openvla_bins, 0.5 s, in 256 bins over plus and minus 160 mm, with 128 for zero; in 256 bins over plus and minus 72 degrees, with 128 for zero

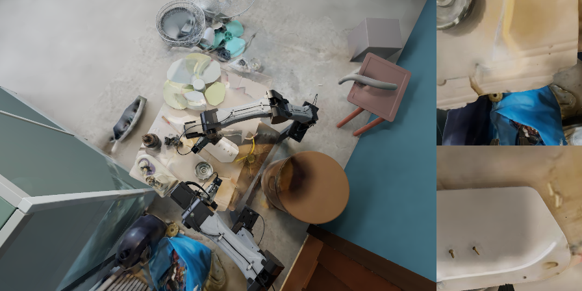R -32 -41 940, 0 18 98, -74 -66 12, 1. L -59 230 793, 1 18 98, 83 54 -10, 16. Camera 974, 0 -17 -99

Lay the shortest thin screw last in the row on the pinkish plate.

129 130 145 128 129 125 0 128 128 128 128 128 128 44
